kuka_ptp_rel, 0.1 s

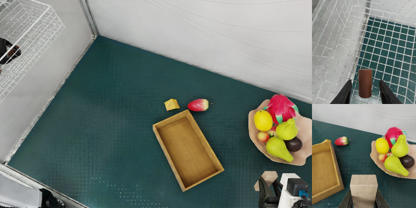R joints -8 57 30 -3 -28 -14, 325 -269 180, 83 34 -44, 38 -93 -1, 30. L joints 39 101 123 -76 15 19, 349 524 342, 60 15 -78, 26 -97 1, 44. Camera 158 -15 774, 41 19 -89, 39 -92 -2

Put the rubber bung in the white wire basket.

R: GRIP(25.5)
L: PTP_REL {A1 0.68, A2 -0.87, A3 0.41, A4 -0.02, A5 0.82, A6 0.13}
L: GRIP(43.7)
